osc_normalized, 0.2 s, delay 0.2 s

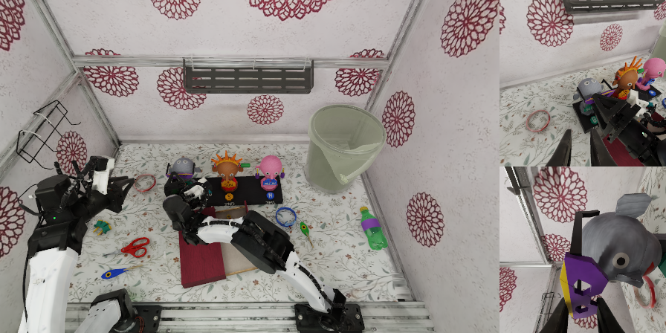R 401 195 182, 96 29 0, 0 0 -100, 27. L 297 284 305, 86 -38 -34, -40 -92 1, 17. Camera -134 -58 887, 64 -1 -77, -1 -100 1

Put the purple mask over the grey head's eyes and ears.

[0.011, -0.001, -0.034, 0.001, 0.002, -0.009, 0.66, 0.000, 0.000, 0.000, 0.000, 0.000, 0.000, 0.63]
